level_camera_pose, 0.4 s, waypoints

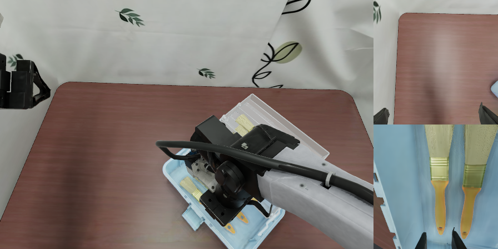R 73 510 83, -9 99 -11, 73 14 67, 24. L -269 276 214, 1 89 46, 100 0 -1, 92. Camera 573, 0 87 49, 100 0 0
R518627271491599489573514567024 L433569304501589546600500499092

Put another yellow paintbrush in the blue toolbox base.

R524610279491599488574515566023
